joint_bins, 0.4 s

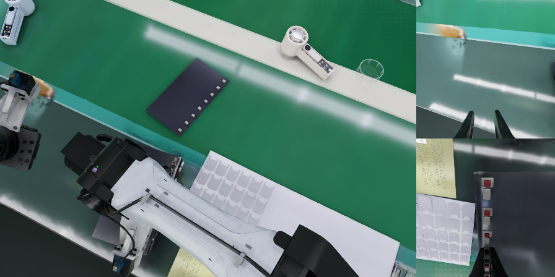R joints 58 112 90 -71 2 -108, 193 74 95, 1 -5 -100, 25 97 -4, 8. L joints 17 74 59 -48 0 30, 299 316 156, 44 13 -89, -20 -95 -23, 26. Camera 98 -30 699, 37 2 -93, 5 -100 0

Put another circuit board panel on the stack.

127 125 138 118 127 127 56 110 133 126 134 128 116 70
